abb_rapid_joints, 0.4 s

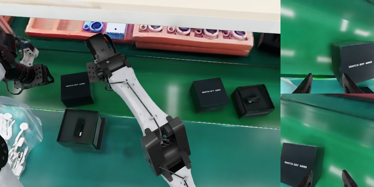R joints 36 145 138 -49 -4 19, 497 146 106, 42 39 -82, 37 -90 -24, 51. L joints 19 118 99 -56 15 4, 445 336 102, 32 -17 -93, 18 -96 23, 52. Camera 85 -41 769, 45 4 -89, 9 -100 0
T_ROB_R: MoveAbsJ [36.3,144.6,138.3,-49.2,-3.7,18.7], vmax, fine, tool0;
T_ROB_R: g_MoveTo 51.3;
T_ROB_L: MoveAbsJ [18.9,117.9,99.0,-56.5,15.2,3.9], vmax, fine, tool0;
T_ROB_L: g_MoveTo 52.3;

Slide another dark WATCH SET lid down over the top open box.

T_ROB_R: MoveAbsJ [36.3,147.0,138.2,-48.2,-4.4,17.8], vmax, fine, tool0;
T_ROB_R: g_MoveTo 52.0;
T_ROB_L: MoveAbsJ [19.7,119.2,97.6,-55.0,17.5,5.0], vmax, fine, tool0;
